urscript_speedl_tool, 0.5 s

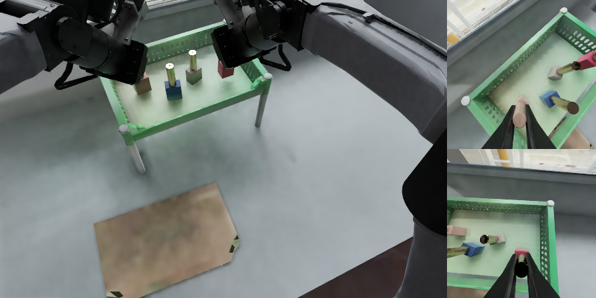R 20 424 467, -33 77 54, 85 0 52, 16. L -150 433 427, 19 81 55, 94 0 -33, 17. Camera 629, 3 86 51, 100 -3 0

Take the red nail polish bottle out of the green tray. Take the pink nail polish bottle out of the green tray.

speedl(in_tool([0.046, 0.124, -0.093, -0.01, 0.01, 0.02]), a=5) # right
rq_move(255) # right
speedl(in_tool([-0.035, -0.092, -0.100, 0.07, 0.02, -0.09]), a=5) # left
rq_move(252) # left
